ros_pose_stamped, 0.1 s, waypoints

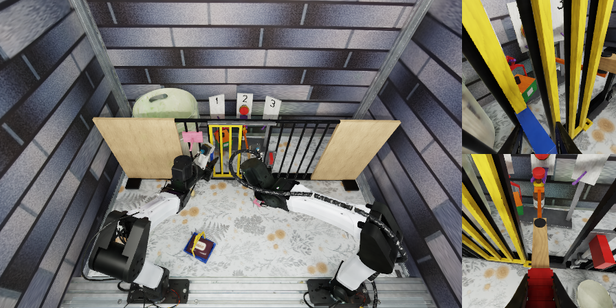R 374 -19 213, 87 8 -48, 10 -100 1, 23. L 424 134 204, 84 -51 -20, -54 -82 -18, 34. Camera -128 70 886, 64 -1 -77, 0 -100 1
right_pose: {position: {x: 0.3745, y: -0.0189, z: 0.2130}, orientation: {x: -0.859, y: -0.044, z: -0.509, w: 0.021}}
right_gripper: {position: 0.0230}
left_pose: {position: {x: 0.4243, y: 0.1345, z: 0.2039}, orientation: {x: 0.725, y: -0.278, z: 0.620, w: 0.114}}
left_gripper: {position: 0.0340}

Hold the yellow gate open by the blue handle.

right_pose: {position: {x: 0.3767, y: -0.0190, z: 0.2126}, orientation: {x: -0.859, y: -0.049, z: -0.509, w: 0.024}}
right_gripper: {position: 0.0000}
left_pose: {position: {x: 0.4223, y: 0.1486, z: 0.2058}, orientation: {x: 0.727, y: -0.269, z: 0.625, w: 0.086}}
left_gripper: {position: 0.0325}
